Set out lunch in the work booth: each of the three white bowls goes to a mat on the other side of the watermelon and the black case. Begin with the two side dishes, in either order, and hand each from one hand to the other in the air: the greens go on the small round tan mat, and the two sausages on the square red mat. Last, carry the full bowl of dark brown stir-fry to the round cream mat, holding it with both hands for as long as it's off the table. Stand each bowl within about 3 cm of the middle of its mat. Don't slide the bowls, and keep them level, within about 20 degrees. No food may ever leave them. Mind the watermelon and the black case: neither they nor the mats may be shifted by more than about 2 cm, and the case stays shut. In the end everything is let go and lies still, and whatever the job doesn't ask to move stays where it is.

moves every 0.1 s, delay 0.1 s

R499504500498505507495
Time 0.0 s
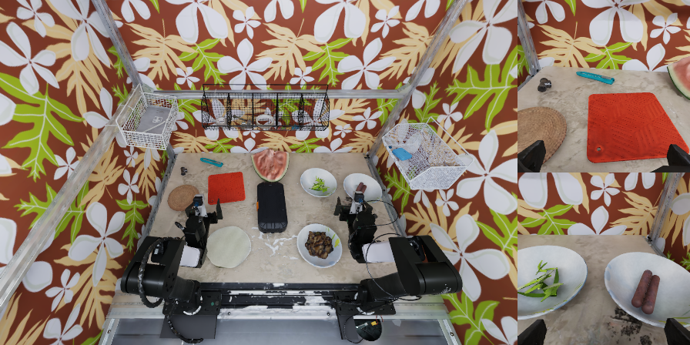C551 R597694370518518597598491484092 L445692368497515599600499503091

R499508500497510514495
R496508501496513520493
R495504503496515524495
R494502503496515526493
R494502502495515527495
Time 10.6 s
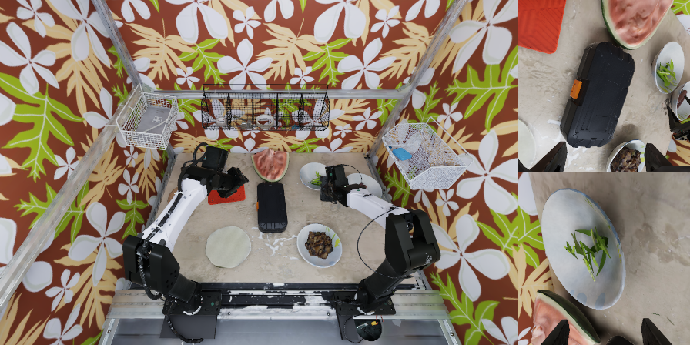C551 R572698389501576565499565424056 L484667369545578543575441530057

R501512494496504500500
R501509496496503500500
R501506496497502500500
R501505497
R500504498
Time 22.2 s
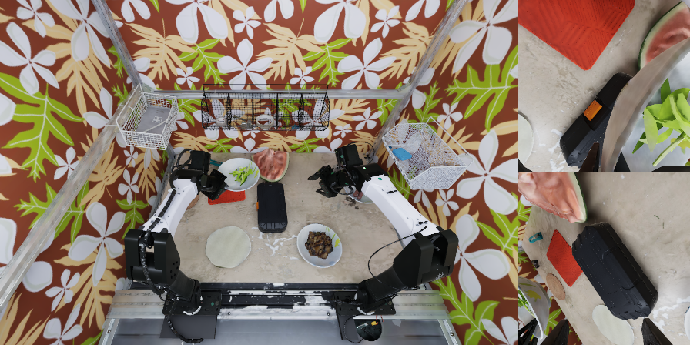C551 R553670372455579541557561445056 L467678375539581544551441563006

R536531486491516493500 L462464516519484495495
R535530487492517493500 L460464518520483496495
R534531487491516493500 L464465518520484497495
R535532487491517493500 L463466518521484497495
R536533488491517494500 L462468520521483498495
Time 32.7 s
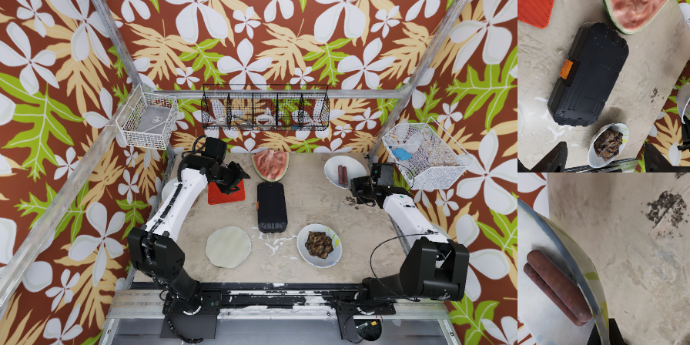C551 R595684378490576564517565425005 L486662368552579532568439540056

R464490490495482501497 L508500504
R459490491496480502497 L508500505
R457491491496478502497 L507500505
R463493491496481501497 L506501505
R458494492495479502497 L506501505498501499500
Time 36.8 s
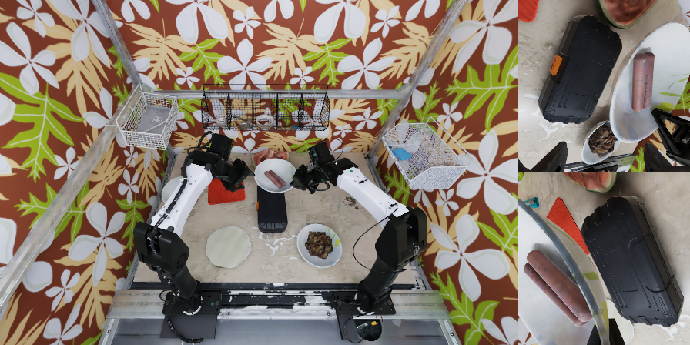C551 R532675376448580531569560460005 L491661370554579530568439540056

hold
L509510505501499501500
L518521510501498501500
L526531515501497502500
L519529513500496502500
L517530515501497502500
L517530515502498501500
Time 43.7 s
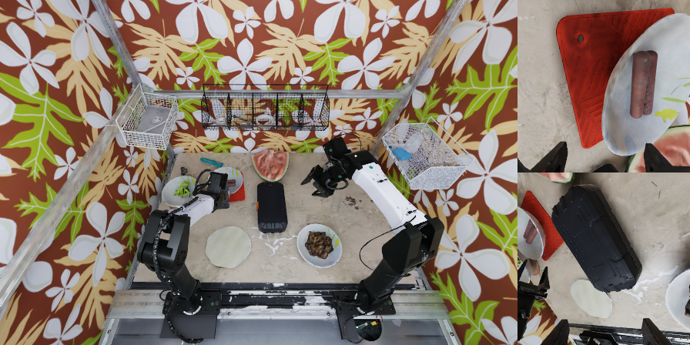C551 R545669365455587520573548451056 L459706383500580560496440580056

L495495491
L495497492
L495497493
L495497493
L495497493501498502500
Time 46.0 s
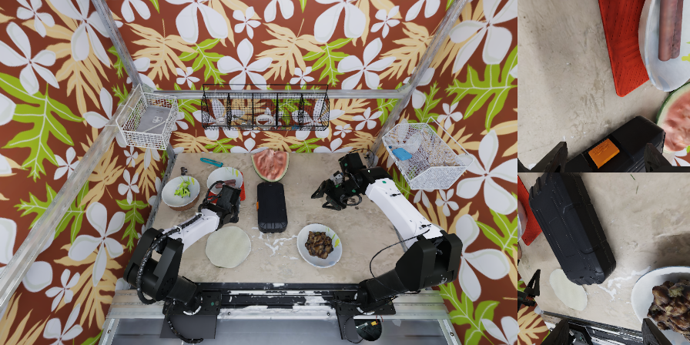C551 R556678356451585518577553464056 L475704366508579560511439579056

R514511477504491503500 L528500477499515500500
R513510477504491503496 L527501478499515500496
R513511477504491503500 L529502475499515500500
R518516473504491503500 L535502470499518500500
R512511478503492502500 L526501478499514500500
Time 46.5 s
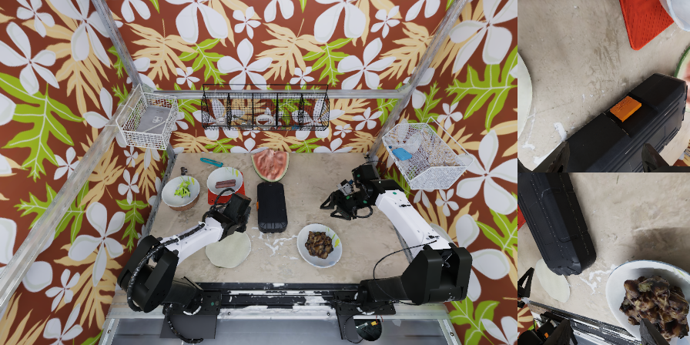C551 R566684347448583517579555473053 L488703354521579557528439574053

R510510479503492502500 L525501479499514500500
R510510478503492503500 L527502477499515500500
R513515473501492503500 L534502470499518500500
R509510477501493502500 L527501477499514500500
R507510477500493503500 L526501478499514500500
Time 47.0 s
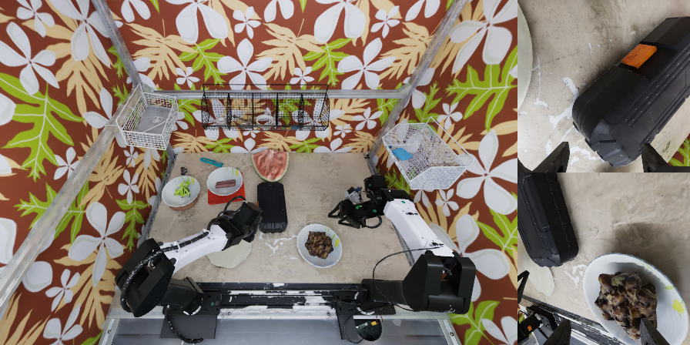C551 R572688343446582518580556479053 L498703346530579553540439568053

R507510476500493503500 L528501476499515500500
R511513473499494503500 L534500470499518500500
R506510476499495503500 L527500477499514500500
R505509476499495503500 L526500479499514500500
R505509475499495504500 L530500478499515500500
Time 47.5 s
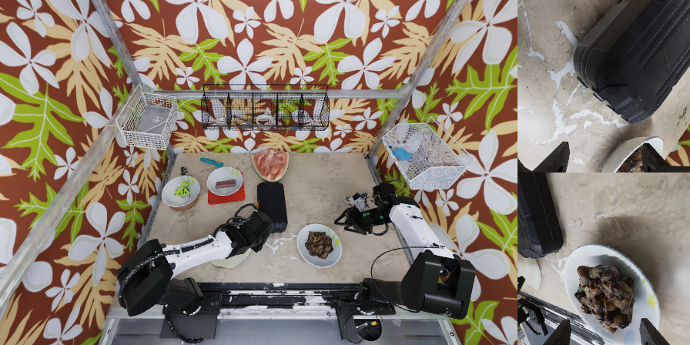C551 R578693338445582517581557484053 L508703336539579547551439561052

R508512473498495504500 L537499472499518500500
R504509477497495504500 L531499480499514500500
R502508477498495504500 L531498481500514500500
R503510476497495504500 L533499479500514500500
R505512474496496505500 L537499475500516500500
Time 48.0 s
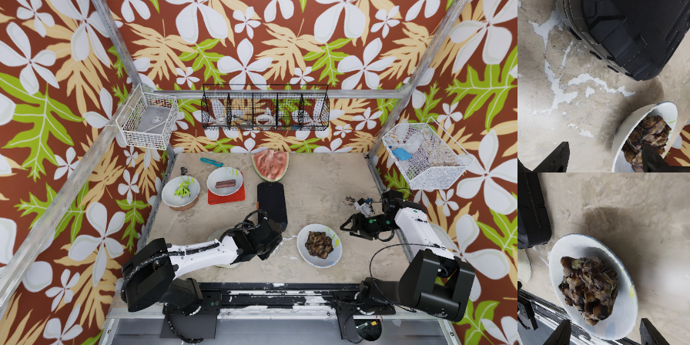C551 R583696334445582517581557488053 L517703326546580540561439552052

R501510476496496505500 L531499480500513499500
R499510477495497505500 L527498485500509499500
R498509478495497505500 L525498488500507499500
R499509478495498505500 L526497489500506499500
R498508479494499505500 L522498491500504499500
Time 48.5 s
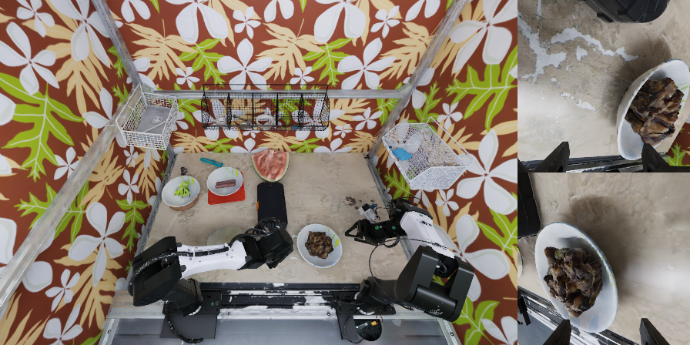C551 R588699330444581517581558490053 L527703317551580532568440542052

R496507480494499505500 L518498494500503499500
R495506481494499505500 L516499495
R494506482494499505500 L515499497
R494506482494499504500 L515499497500501499500
R494506482493499504500 L514500498
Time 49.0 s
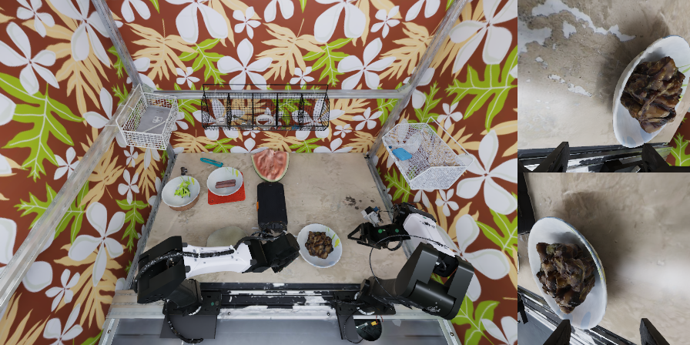C551 R590701328443581517580559490053 L531702314552580531569440540052

R494506482493499504500 L513500498
R493505482493499504500 L512500500
R492504483493499504500 L510499501
R491503484493500504500 L509499503
R491503484493500504500 L509499503
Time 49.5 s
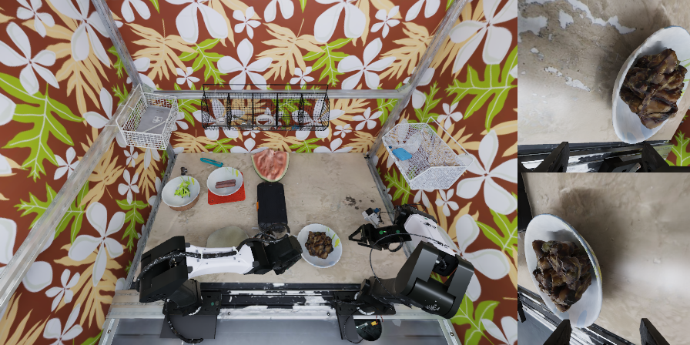C551 R591702327443581517580559490053 L532703313552580530569440540052

R491503484493500504500 L509499503
R493502487494500504500 L509499503
R496500492497500502500 L507500502
R498500496 L504500501
R498500498 L502499501
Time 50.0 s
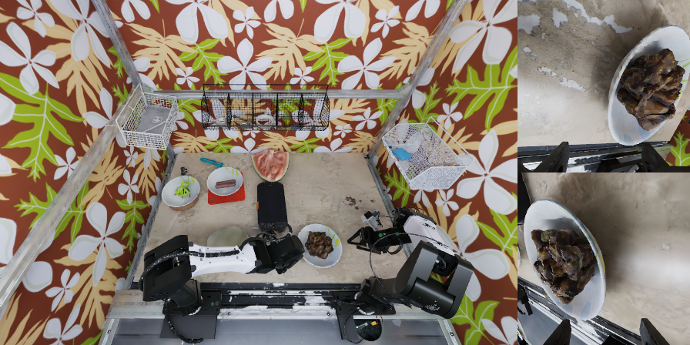C551 R589702324440579512578561487053 L534703313552580530569440540052

L502499501
hold
hold
hold
hold
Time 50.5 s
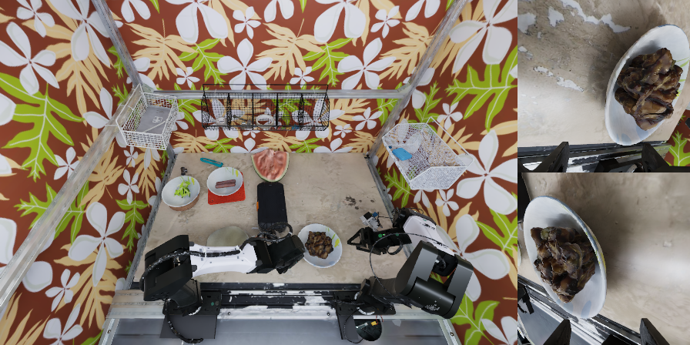C551 R589703323440579512578561487053 L535702313553579531569439540052

R490508506501502501500 L511507506500502499500
R480517510502505502500 L522514513500502497500
R477519513503506502500 L527517515501503496500
R478523515503506502500 L525521514500503496500
R480527517502505502500 L523521514501503497500
R485522515501504502500 L519514510500502497500
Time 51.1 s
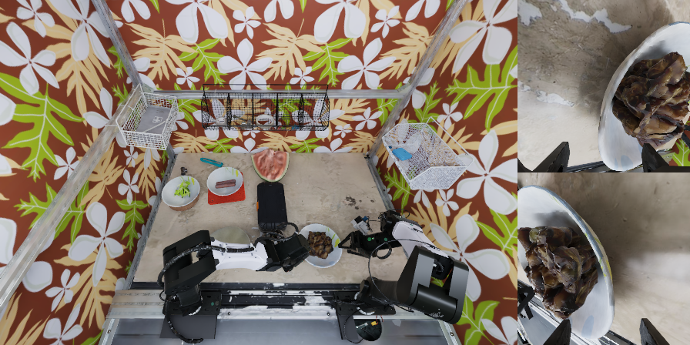C551 R581710322440579510578561485053 L541710317553579530569439539052

R488518514502502502478 L515512509500502498478
R490514513504501502478 L511510507500502498478
R495509510504500500460 L506508502500501499460
R501504508504500499469 L499508496499500501469
R504500509504500499486 L498503495500500501488
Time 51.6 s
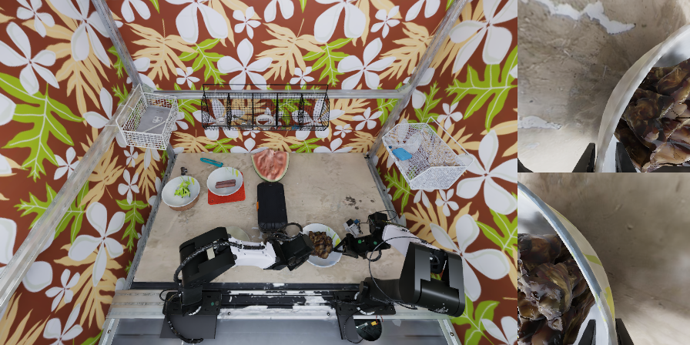C551 R577717323440579509578561485011 L546717319553579530569439539009

R501498508504499501495 L499499498
R500494510505498501495 L498497501502500500500
R500491512507498502495 L497495504503500501500
R499478511505501502495 L496483502503501501496
R498465510502503503495 L494471501503502502496
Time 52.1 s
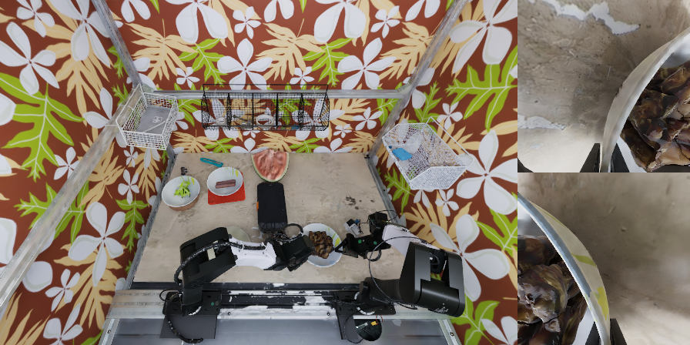C551 R577717323441580510578560484007 L545717319552580530569440539005

R484452510502507503495 L480457500503504501496
R469444509502510504495 L465448500504506501496
R457456509504510503495 L452460498504508501496
R455471511505511503496 L449473498503509500496
R457484513505511502496 L451486499503509499496
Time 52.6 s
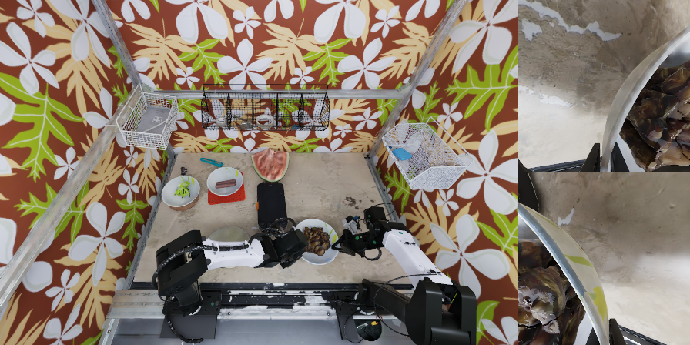C551 R568704321442581512578559478006 L537704318553579530571439536005

R458490515506512502496 L452492499503511500496
R458491518508513502496 L452493499504512500496
R457490521509514501496 L451492500505513500496
R472490523510512501496 L466492500505511500496
R472490525510512501496 L466492499505512499496
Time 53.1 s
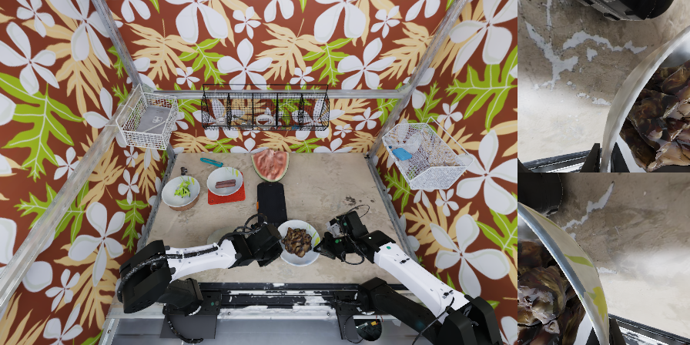C551 R550703319443581515576559472006 L518703318555580525573439532005

R468491524510511501496 L464494497504514499496
R459491524511512501496 L455496495504516499496
R471490524511510501496 L467494493504515500496
R471489524511510500496 L469494493505515499496
R468488522511508499496 L467494495505515499496
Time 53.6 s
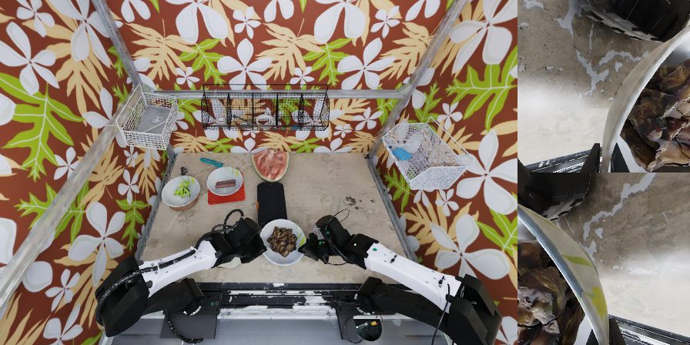C551 R537703319442579519572561467006 L505703319557579522575439527005

R460489521511508499496 L459495494505516498496
R470489521511507499496 L469494492505515498496
R470490518510506499496 L470495493505515498496
R467491515509505499496 L468495495505515498496
R459492514509504498496 L460496496505515498496
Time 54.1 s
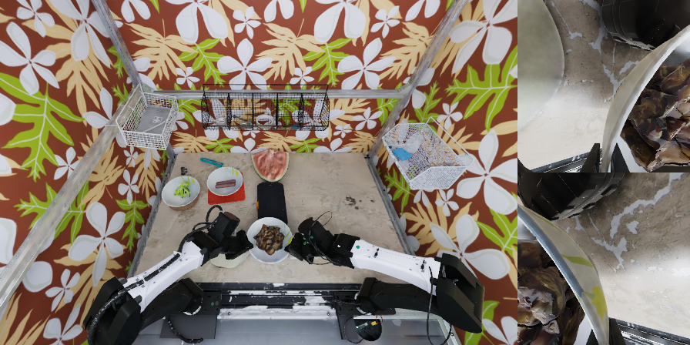C551 R523703319443579524571561465006 L491702322558579520576438522005

R470492513509503499496 L470496493505514498496
R471493512509503499496 L471496493505514499496
R468493511508503498496 L469496496506513499496
R460493512508503498496 L460495499506513500496
R469493513508503498496 L470494499507513500496
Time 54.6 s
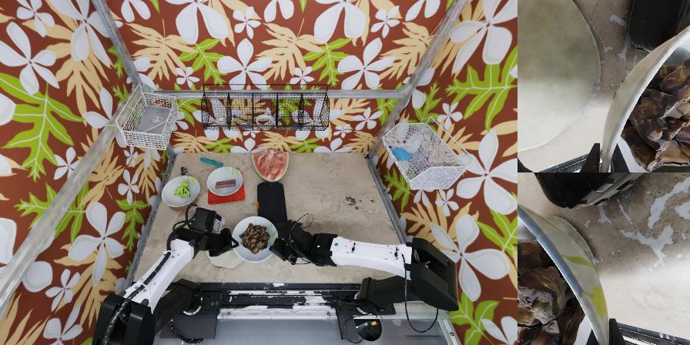C551 R508703320445579526570561463006 L477702323560578517576437519005

R470493513508504499496 L471493501507514501496
R468492513508504499496 L467494504508514501496
R460492514508504499496 L460495506508514502496
R469493513508503498496 L469495504509513502496
R470498513508503499496 L470501504508511502496
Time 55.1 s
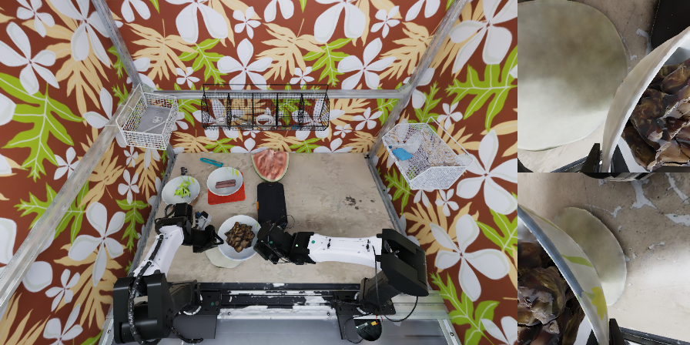C551 R494703321446579528568561460006 L462703326561578514576437515005

R468504513507503499496 L469508506507510501496
R463509514507503500496 L465513509506509501496
R471516513508501500496 L473519510506506501496
R480520511509500500496 L483522511506502501496
R490517510509499499496 L492519509506501501496
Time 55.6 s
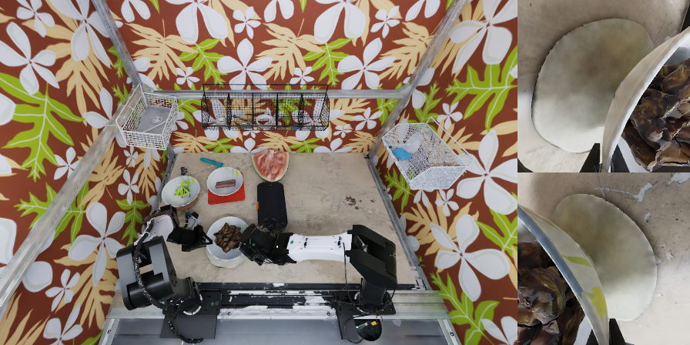C551 R482710322447580529567560457006 L451710328562578510577437514005

R494515508509498499496 L496516505505501500496
R496513507508498499496 L497513503505501500496
R497513507508498499496 L498512502504500500496
R498509504506498499496 L499508499502500500496
R499506502505498499496 L501505495500500500496
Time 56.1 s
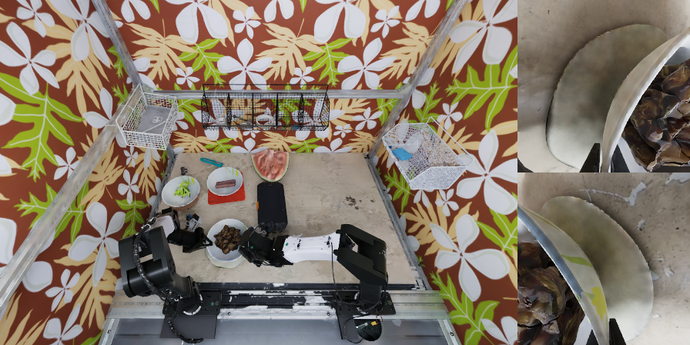C551 R482716323448580530567560457006 L450716329562578510577437513005

R500503500504498498525 L500502493500501500525
R501501499504498498525 L500499491499502500525
R505493498503499498528 L496491489499503500528
R506484497503500500511 L495482485498504498511
R512469494503500502517 L487469484499503497516
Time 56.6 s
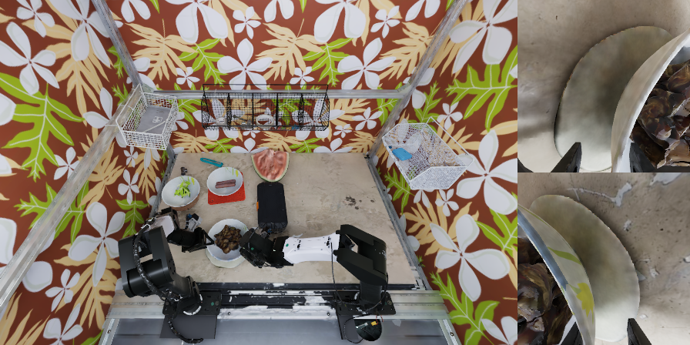C551 R484717321450582529571557458036 L448716329560580510579440511036

R517457491504501503512 L482461482499504497511
R517452491504501504506 L480458483498501496506
R515454491504501504500 L483459484496498495500
R509472496503501503500 L495471483495499494500
R505488499503502501500 L506482483495500493500
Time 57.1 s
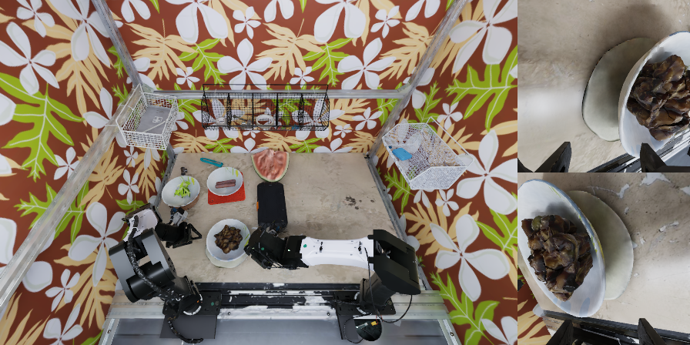C551 R491702317448580529570560460050 L436704330557581514580441511050

R500498502502502500500 L512491483495501493500
R498499503502502501500 L511493486496501494500
R496496504503502502500 L510493489497500495500
R494495505503502503500 L509494490498500495500
R494495504503502503500 L508494491498500495500
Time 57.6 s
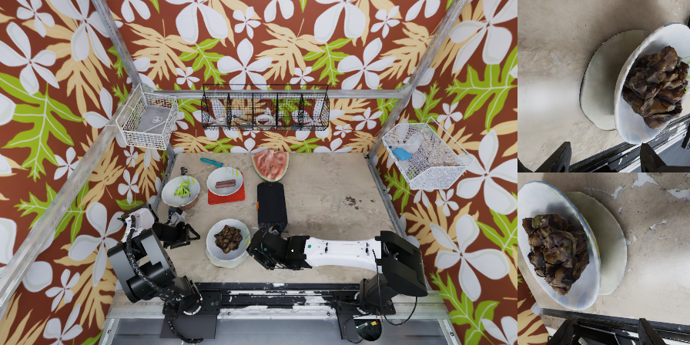C551 R493701316449581529571558460050 L437702328559580511579440512050

R494495504502502503500 L507495494499499496500
R495497503501501503500 L506497496500499497500
R497498502 L504499499
R498499502 L503500500
hold
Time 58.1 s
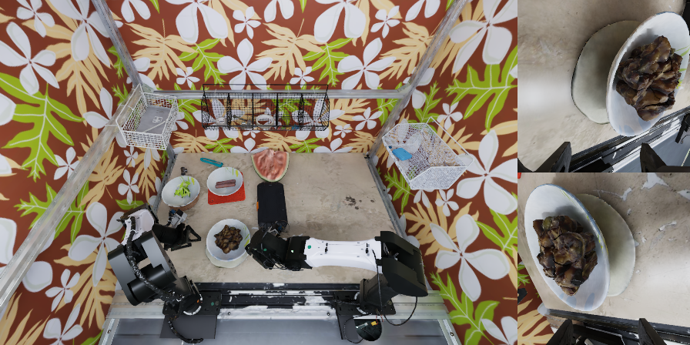C551 R491700317447579531569561461050 L439700326561578510577438513050

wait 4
R500502499
R500502498
R500502499
R501501499
hold
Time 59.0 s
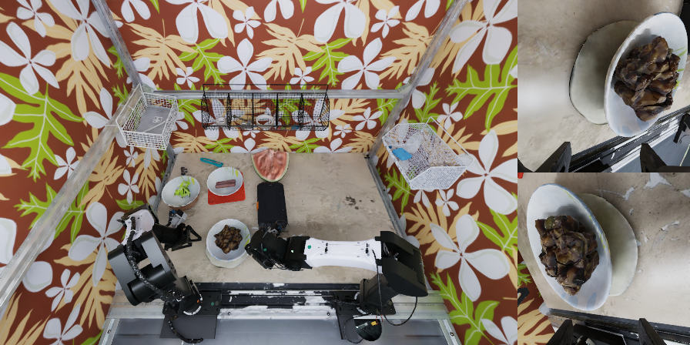C551 R491700317447579531568562461050 L439700326562578511577437513050

hold
hold
hold
hold
hold
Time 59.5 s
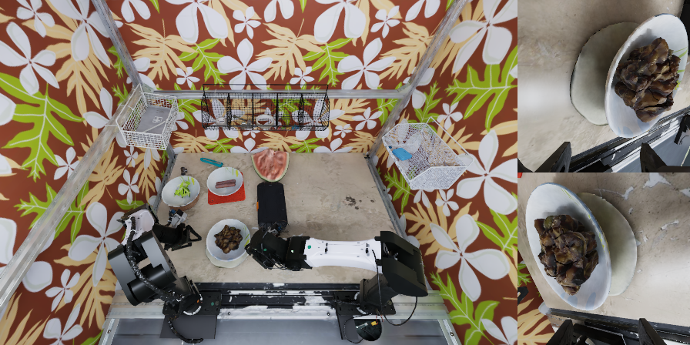C551 R491700317447579531568562461050 L439700326562578511577438513050

hold
hold
hold
hold
hold
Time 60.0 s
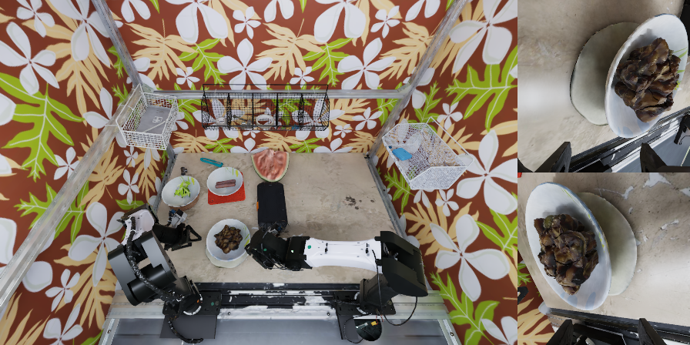C551 R491700317447579531568562461050 L439700326562578511577438513050

hold
hold
hold
hold
hold
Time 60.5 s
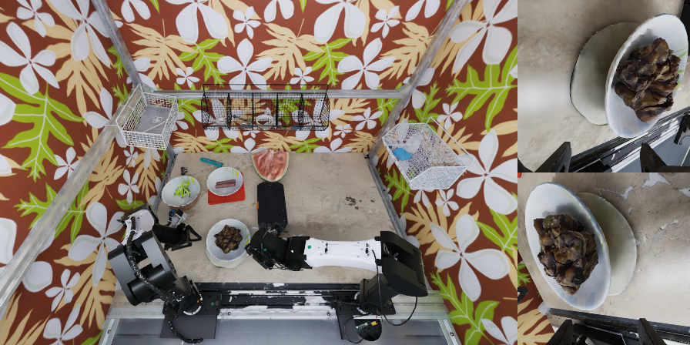C551 R491700317447579531568561461050 L439700326562578511577438513050

done
